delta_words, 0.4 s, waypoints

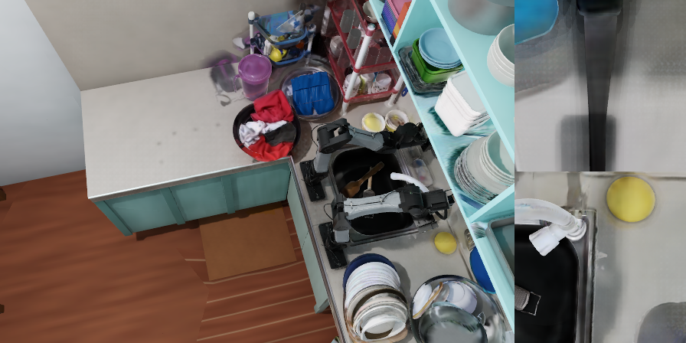R 606 1502 536, 46 88 12, 25 0 -97, 92. L 742 1513 885, 98 1 21, 21 0 -98, 42. Camera 1964, 0 90 43, 100 0 0

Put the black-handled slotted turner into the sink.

R right 0 L right 30 down 11 away 8 tipleft 1 close 1
